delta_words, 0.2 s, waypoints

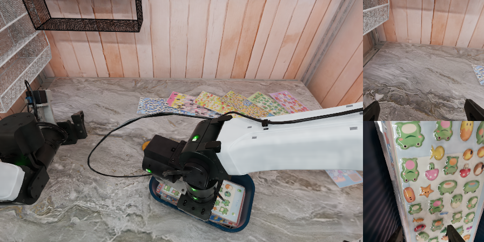R 64 477 227, 11 97 23, 42 -26 87, 46. L -309 408 422, -11 19 98, 99 -6 12, 91. Camera 534, 2 70 71, 100 -4 0

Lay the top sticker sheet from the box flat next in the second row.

R right 8 down 6 away 6 tipnear 1 ccw 1 tipright 1 open 1 L right 0
